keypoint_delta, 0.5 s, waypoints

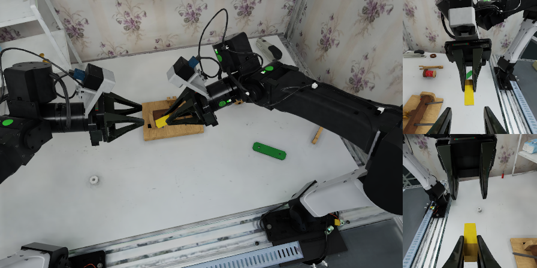R -64 454 334, -91 32 -27, -23 17 96, 16. L -132 428 320, 95 23 22, 25 -9 -96, 39. Camera 712, 0 84 54, 100 0 0

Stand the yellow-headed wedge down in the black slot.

R502483502493493518499485487 L500500500500500504502499496
